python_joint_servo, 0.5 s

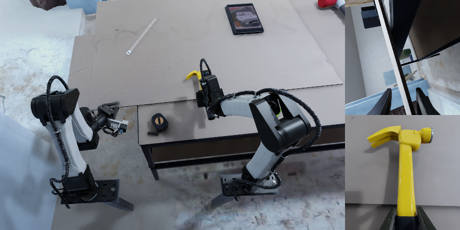R joints 24 98 44 6 15 11, 391 -173 53, 69 3 -72, 11 -99 6, 28. L joints 5 129 22 87 37 111, 373 235 10, 80 -52 -28, -15 28 -95, 33. Camera -129 -13 844, 47 -1 -88, -4 -100 -1
right.servo_j([0.421, 1.718, 0.771, 0.104, 0.256, 0.184])
right.gripper.move(0.028)
left.servo_j([0.091, 2.258, 0.379, 1.520, 0.640, 1.941])
left.gripper.move(0.033)

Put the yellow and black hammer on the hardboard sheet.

right.servo_j([0.305, 2.273, 1.461, 0.077, 0.099, 0.074])
right.gripper.move(0.000)
left.servo_j([0.101, 2.266, 0.386, 1.459, 0.624, 1.844])
left.gripper.move(0.047)
